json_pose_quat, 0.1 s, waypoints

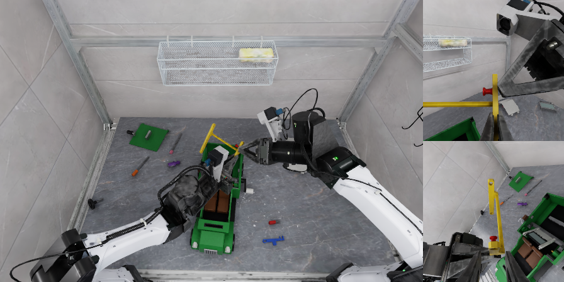R 305 -26 351, 38 83 -40, 54 -55 -63, 29. L 295 3 321, 74 -66 10, -66 -75 1, 6. Camera -111 65 899, 63 0 -78, 0 -100 0
{"right": {"position": [0.305, -0.026, 0.351], "rotation": [0.447, -0.822, -0.157, -0.317], "gripper": 0.029}, "left": {"position": [0.295, 0.003, 0.321], "rotation": [0.267, 0.630, -0.235, 0.690], "gripper": 0.006}}

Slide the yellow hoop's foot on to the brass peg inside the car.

{"right": {"position": [0.317, -0.017, 0.354], "rotation": [0.459, -0.816, -0.180, -0.304]}, "left": {"position": [0.295, 0.003, 0.320], "rotation": [0.271, 0.628, -0.236, 0.690], "gripper": 0.000}}
